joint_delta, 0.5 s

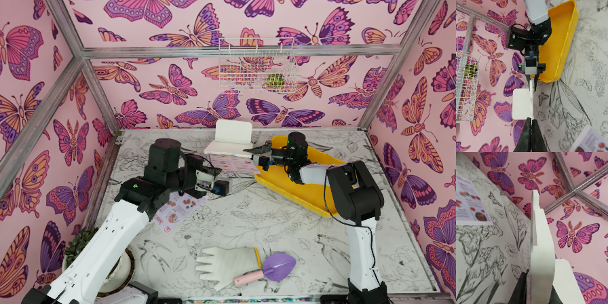R joints 18 130 78 44 -59 -59, 479 -4 155, 23 97 -7, 62 -9 78, 12. L joints -23 68 65 -31 27 80, 297 94 307, 50 -72 -48, -62 10 -78, 0. Camera -113 71 911, 62 -1 -79, -2 -100 0

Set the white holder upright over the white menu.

R502501497502508515488 L627580489541692589499
